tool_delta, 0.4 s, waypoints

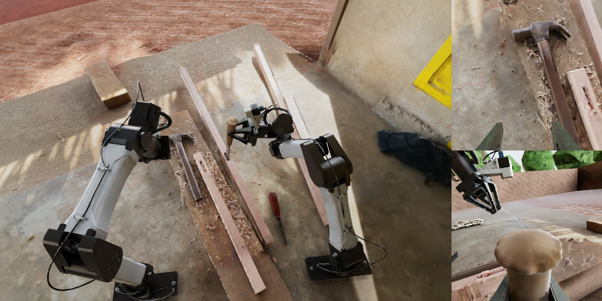R -1 683 547, -99 -12 -8, -10 12 99, 31. L -231 639 430, -5 89 45, 99 1 10, 49. Camera 892, -2 83 56, 100 3 0

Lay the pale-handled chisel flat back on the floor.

R544501504500498505490 L500500501500500499501
